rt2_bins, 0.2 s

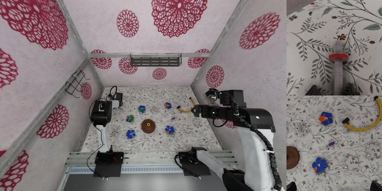R 212 -289 327, 56 11 -82, -1 -99 -14, 94. L 487 383 14, 47 59 -66, 76 -64 -3, 41. Camera -56 59 799, 64 0 -77, 0 -100 0

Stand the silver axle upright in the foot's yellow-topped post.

0 128 128 128 128 128 128 0 128 128 128 128 128 127 147
